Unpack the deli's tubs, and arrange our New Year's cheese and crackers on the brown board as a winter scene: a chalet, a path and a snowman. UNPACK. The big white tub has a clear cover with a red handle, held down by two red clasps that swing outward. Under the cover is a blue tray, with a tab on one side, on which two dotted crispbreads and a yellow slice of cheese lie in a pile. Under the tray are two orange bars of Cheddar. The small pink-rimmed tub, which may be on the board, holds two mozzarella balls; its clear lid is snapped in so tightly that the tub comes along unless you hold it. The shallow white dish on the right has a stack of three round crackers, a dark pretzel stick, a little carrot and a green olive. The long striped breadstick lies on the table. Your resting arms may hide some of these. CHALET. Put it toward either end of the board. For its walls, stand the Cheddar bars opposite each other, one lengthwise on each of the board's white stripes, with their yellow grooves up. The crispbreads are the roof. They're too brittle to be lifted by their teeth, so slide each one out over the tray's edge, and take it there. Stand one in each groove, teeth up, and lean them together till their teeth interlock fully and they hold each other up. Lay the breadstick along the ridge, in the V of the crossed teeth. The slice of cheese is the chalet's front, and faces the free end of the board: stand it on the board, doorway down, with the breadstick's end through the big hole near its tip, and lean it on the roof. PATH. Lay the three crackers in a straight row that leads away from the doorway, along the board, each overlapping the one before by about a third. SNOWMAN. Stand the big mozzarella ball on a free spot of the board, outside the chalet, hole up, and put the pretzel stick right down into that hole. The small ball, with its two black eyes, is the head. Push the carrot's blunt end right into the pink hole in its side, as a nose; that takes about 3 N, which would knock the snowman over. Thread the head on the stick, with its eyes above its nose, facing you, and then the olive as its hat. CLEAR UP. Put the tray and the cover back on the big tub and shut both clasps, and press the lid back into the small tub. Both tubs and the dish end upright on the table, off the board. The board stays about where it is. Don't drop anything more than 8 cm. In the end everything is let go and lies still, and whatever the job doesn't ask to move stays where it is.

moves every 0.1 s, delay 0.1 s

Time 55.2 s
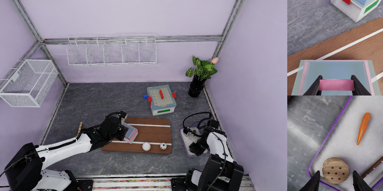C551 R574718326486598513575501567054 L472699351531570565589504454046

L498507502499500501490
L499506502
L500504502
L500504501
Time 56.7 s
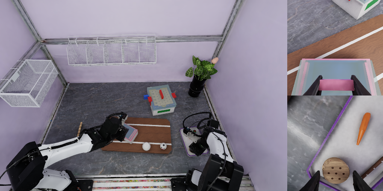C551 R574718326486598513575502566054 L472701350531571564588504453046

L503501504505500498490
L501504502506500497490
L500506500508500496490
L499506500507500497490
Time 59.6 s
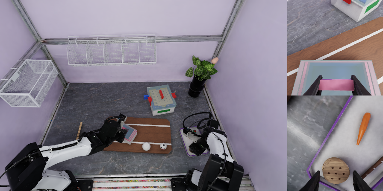C551 R574718326486598513575502566054 L472702350532566568588505454046

L506476505505500495490
L506477505505500495490
L505483505504500496490
L502491503502500498490
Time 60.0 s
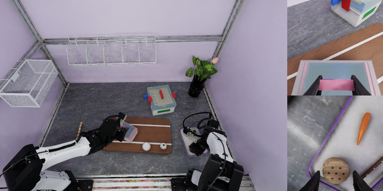C551 R574718326486598513575502566054 L473698351534563570589504454046

L501498501
hold
hold
R500499500500500500460 L495499515501497500490
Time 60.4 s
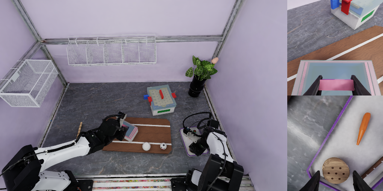C551 R574718326486598513575502566054 L473696352535562571589503454046

R500500500500500500460 L489499529501495500490
R500500500500500500460 L486500541500493500490
R500499500500500500460 L488504533500495501490
R500500500500500500460 L490507531499496501490
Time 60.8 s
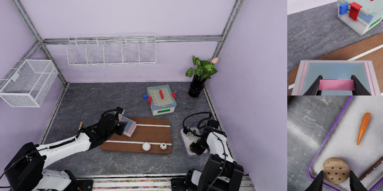C551 R574718326486598513575502566043 L469694360530560574591503460046

L490507532499496501490
L487507540498494501490
L489505533499495501490
L489506531499496501490
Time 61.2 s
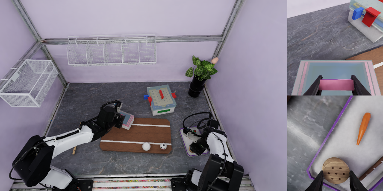C551 R574718326486598513575502566043 L465695371525561575594504466046

L489507532498496501490
L486509540498494501490
L488510531498495501490
R499489500 L488511530497496501490
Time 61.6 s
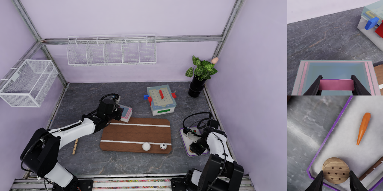C551 R574718326486598513575502566043 L461693382521560577596503472046

R498477500 L487511531497496501490
R497467501 L484511540497494501490
R499469502 L486512529496495502490
R487472503501497500490 L487516527495495502490
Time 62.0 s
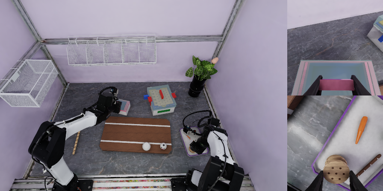C551 R573713326486598513574501567043 L457692394516559579597503478046

R474476503499494500490 L487519526495495502490
R468475505499492500490 L485520530495495502490
R467476508500494499490 L485525522495495502490
R467479509500495499490 L489527513495497502490
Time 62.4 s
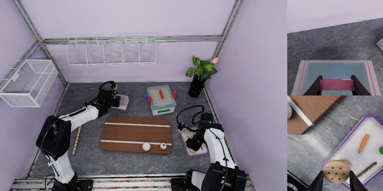C551 R566708328484598512567502574043 L455693402513559580598503482046

R464481510500494498490 L494529506495498502490
R476485509500498498490 L496525504496499502490
R476488510500498498490 L496523504497499501490
R474490511500497497490 L496522504
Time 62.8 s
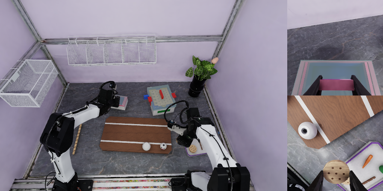C551 R552702330481598509557503582043 L453698405510562578599504484046

R466489514501494497490 L497524504
R474490514502496497490 L496525503
R475490515503497498490 L496524501
R472491517503496498490 L495522499497499501490
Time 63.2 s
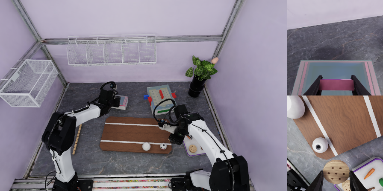C551 R541701332481598505549505587043 L453699407510560579599503484046

R464490520504493498490 L494521498497499501490
R472491519504495498490 L494521498497499501490
R472491520505495499490 L494522497496499501490
R469492520505495499490 L495521496496499502490
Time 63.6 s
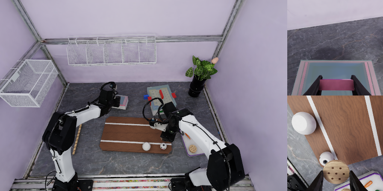C551 R530700335481598503540505591043 L453700407510560579599503485046

R461492522505492499490 L497515497497500501490
R469493519505494499490 L499506498
R470494520505495499490
R468495520504494499490 L501497501
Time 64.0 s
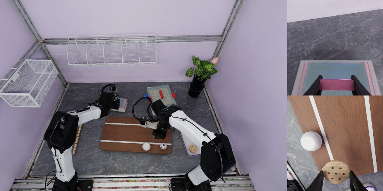C551 R518699338481598501531505595043 L452706406509563577599504485046

R461496522504492500490 L501497500
R469497518504494500490 L501498500
R470501517504493500490 L501498500
R467503517504492500490
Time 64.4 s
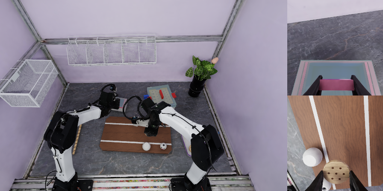C551 R507700341481598500522504597043 L452705406509563578599504485046

R459506520504490500490
R466505518504491500490
R470510517505492501490
R473513516505492501490
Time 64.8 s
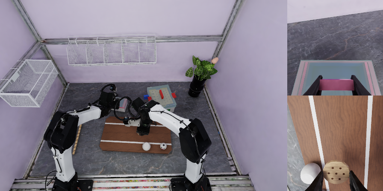C551 R496704344482598498514505599043 L452705406509563578599504485046

R473516517504492501490
R475514516504493501490
R483512514505496502490
R490510511505497502490
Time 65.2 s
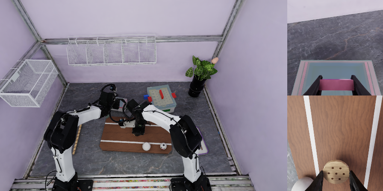C551 R490710346483598497507505600043 L452705406509562578599504485046

R493509510504498502490
R497511507503499501490
R499513505
R500513504
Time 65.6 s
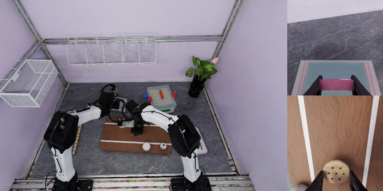C551 R488712348481598499506502600043 L452705406509562578599504485046

R499513505
R499513505
R499513505
R499510504
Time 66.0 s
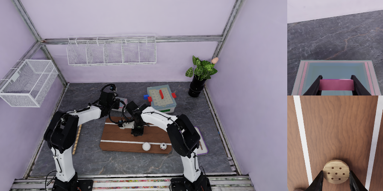C551 R488715348481598499506502600043 L452705406509562578599504485046

R499507504
R499505504
R500504504
R500505503
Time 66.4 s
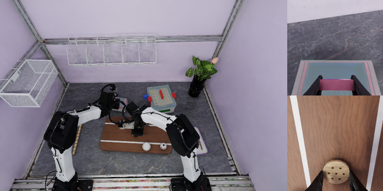C551 R488716348480598500506502600043 L452705406509562578599504485046

R501504503
R501503502
R501501502
R501500502
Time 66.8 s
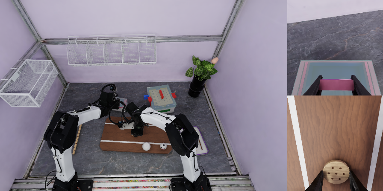C551 R487717348480598500506501600043 L452705406509562578599504485046

hold
R502500501
hold
hold
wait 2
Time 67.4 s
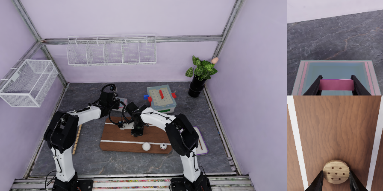C551 R488717349481598500505501600043 L452705406509563577599504485046

R500500500500500500515 L500501500
R500500500500500500515 L500503501
R500499500500500500515 L500505501
L501507501
R502485500 L501507501
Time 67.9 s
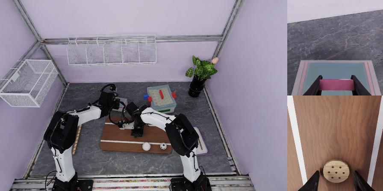C551 R488717349481598500505501600057 L452705406509563577599504485046

R504470500 L500507501
R504462500500501500500 L500507501
R514456498501504501500 L501507501
R526455494502508502500 L501507501
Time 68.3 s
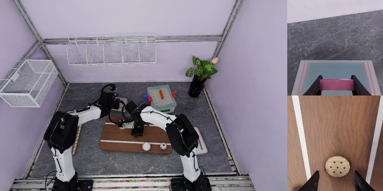C551 R488714348483598499505502600057 L452705406509563578599504485046

R537456491501510501500 L500507501
R530467491501509501500 L500507500
R532477490500510500500 L500508500
R537484486499511500500 L500509499
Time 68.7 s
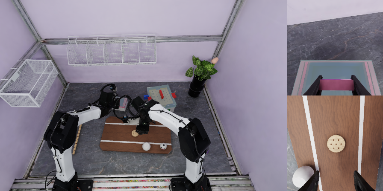C551 R497703347481598502512500599057 L452704407510561579599504485046

R545484484498513500500 L499510498
R536482490500512501500 L499509497
R533482491501512501500 L499506497
R535486488500512501500 L500502499
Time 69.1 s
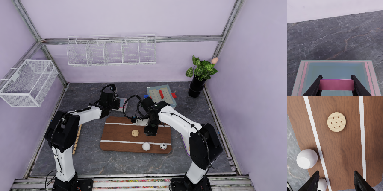C551 R509700344482598503522501598057 L452706407509562578599504485046

R542488484500513500500
R536488488500511500500
R534488489501511501500
R536490488500511501500
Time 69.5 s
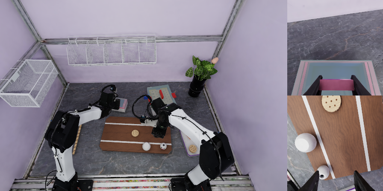C551 R520698341482598505533501595057 L452707406509562578599504485046

R543492485500513501500
R534491487500510501500
R532492486500509501500
R534494485500509501500
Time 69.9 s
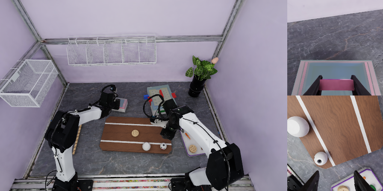C551 R532697338483598508545501589057 L452707406509562578599504485046

R541496483500510501500
R532494485500508501500
R530495485500507501500
R532498485500507502500
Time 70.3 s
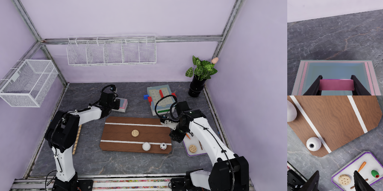C551 R545697335485598510556500583057 L452707406509562578599504485046

R539500482500509502500
R529498485500506502500
R526500485500505502500
R527504486500505503500
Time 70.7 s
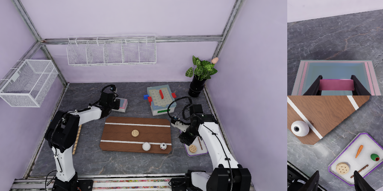C551 R557697332487599511565500576057 L452707406509562578599504485046

R534508483500508503500
R526506486501505503500
R519509490502502502500
R514511494503501502500
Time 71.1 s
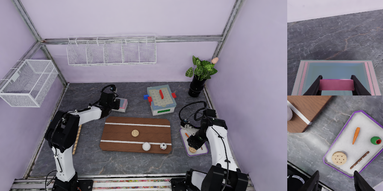C551 R569701327488599510573502568057 L452707406509562578599504485046

R513513496504501502500
R512510498504502502500
R506509502505500502500
R500509504504499502500
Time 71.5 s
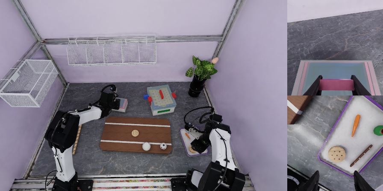C551 R574706325488599510576503565057 L452707407509562578599504485046

R497509504503499502500
R497507504503499502500
R497507504503499502500
R496507504503499502500
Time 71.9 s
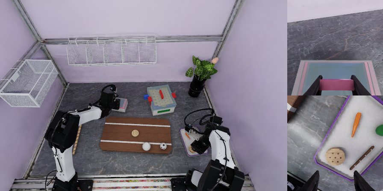C551 R575710325488599511575501566057 L452707407509562578599504485046

R496507503502500503500
R496504503502500503500
R496501503502500503500
R496499503502500503500
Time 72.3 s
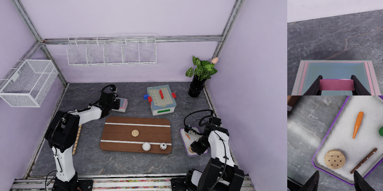C551 R575712325488599512575501566057 L452707407509562578599504485046

R496499502502500503500
R496499501502500503500
R496499500
R497499500
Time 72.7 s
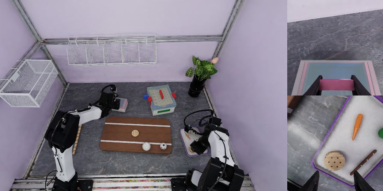C551 R575712326487598513575502566057 L452707407509562578599504485046

R499498500
R500498500
hold
hold
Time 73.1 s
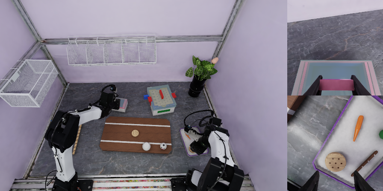C551 R574712326485598513575502566057 L452707407509562578599504485046

hold
hold
hold
R500509499 L500501499499500500520
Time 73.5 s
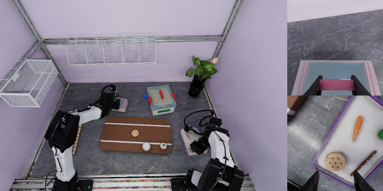C551 R574712326485598514575502566057 L452707407509562578599504485046

R499518498 L500500499499500500520
R499523498 L500500499499500500518
R501522501 L499503498
R503514506 L499505497
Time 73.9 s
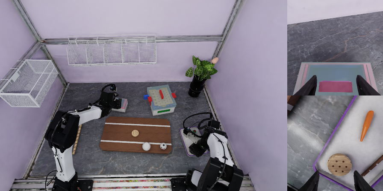C551 R573716324485598512575503566057 L452706407510561578599504485064

R503507507 L499504497
R503503506 L498491496
R502503503 L497477495
R501503502 L497461492
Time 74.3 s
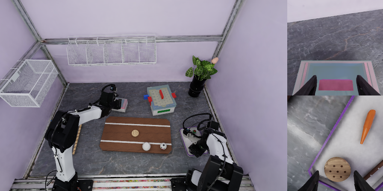C551 R574719325486598514575502566057 L452707406509564577599504485064

R501503501 L497445491
R500502501 L498441490503500499500
L497448487499500497500
L496459482494500495500
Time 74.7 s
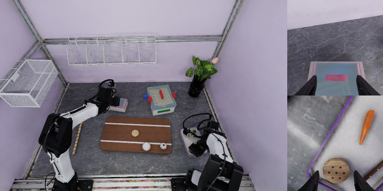C551 R574719325486598514575502566057 L451693405509563577599504485064

L495473479487501491500
L494482477482501487500
L492487477478501484500
L492490475476501483500
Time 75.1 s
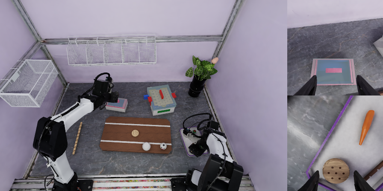C551 R574719325486598514575502566057 L451684401515569571599494484064

L495492472475501482505
L498495471475501481505
L499499471474500481500
L499502471473500480500
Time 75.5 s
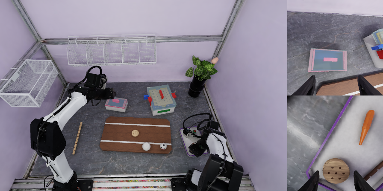C551 R574719325486598514575502566057 L448679396528577557596475487069

L499504473472499480500
L499506473472499480500
L500505473472498480500
L501503473472498479500
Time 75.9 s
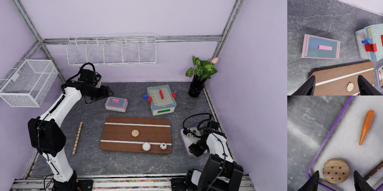C551 R574719325486598514575502566057 L447677391542581541590456497069

L501500474473497479500
L501498474473496479500
L501498474474495478500
L502497475474495478500
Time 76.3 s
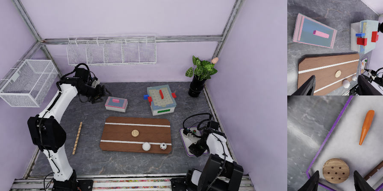C551 R574719325486598514575502566057 L446676386554580527581442510069

L501496476474495478500
L502495478474494477500
L501493478475494477500
L501492478475493477500
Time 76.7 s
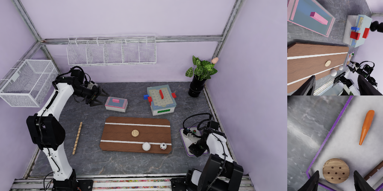C551 R574719325486598514575502566057 L445673380569571514566431529069

L501494478475493476500
L502497478474493476500
L502500481479495481500
L502499483481495482500
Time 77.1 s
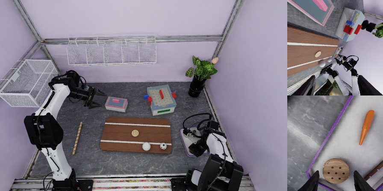C551 R574719325486598514575502566057 L444671376580559508549426546069

L502499484482495483500
L501500484482495483500
L500498485483494483500
L500496485484494483500
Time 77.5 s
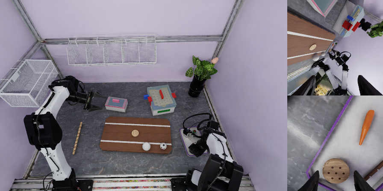C551 R574719325486598514575502566057 L445672373587549505537428558069

L500494485484494483500
L500490489489495486500
L501487491493497490500
L502487493496498493500
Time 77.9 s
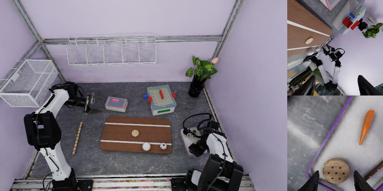C551 R574719325486598514575502566057 L444674370592540504526433569069

L502488493497499494500
L501489493498499495500
L501489492498499495500
L501491493498499496500
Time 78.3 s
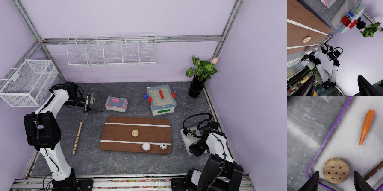C551 R574719325486598514575502566057 L444673370593537504524432570069

L500494495497499497500
L500498497
L500501498
L500502499
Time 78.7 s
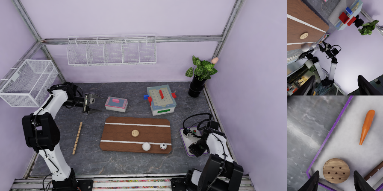C551 R574719325486598514575502566057 L445670369594534504521432571069

L500502500
hold
hold
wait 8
R501500500500500500460
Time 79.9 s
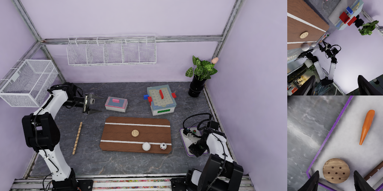C551 R574719325486598514575502566057 L445670369594534504521433571069

R501500500500500500460
R500500500500500500460
R500500500500499500460
R500500500500499500460
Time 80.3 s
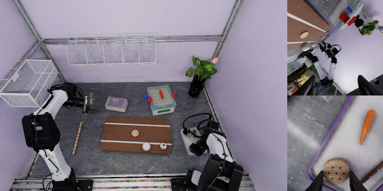C551 R574719325486598514575502566043 L445670369594534504521433571069

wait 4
R499483500
R497467500
R483458506502495500490
R469457511504491500490
